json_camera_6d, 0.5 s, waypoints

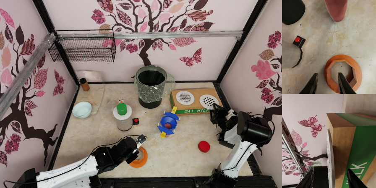R 465 89 967, -17 -69 70, 1 71 70, 54. L -31 275 793, 42 3 91, 60 75 -30, 36. Camera 905, -1 -65 -76
{"right": {"position": [0.465, 0.089, 0.967], "rotation": [0.985, -0.129, 0.115, 0.011, 0.709, 0.705], "gripper": 0.054}, "left": {"position": [-0.031, 0.275, 0.793], "rotation": [0.687, -0.665, -0.294, 0.596, 0.747, -0.295], "gripper": 0.036}}

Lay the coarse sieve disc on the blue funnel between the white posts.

{"right": {"position": [0.465, 0.089, 0.967], "rotation": [0.985, -0.128, 0.115, 0.010, 0.710, 0.704], "gripper": 0.054}, "left": {"position": [-0.061, 0.323, 0.789], "rotation": [0.604, -0.786, -0.131, 0.649, 0.580, -0.491], "gripper": 0.036}}
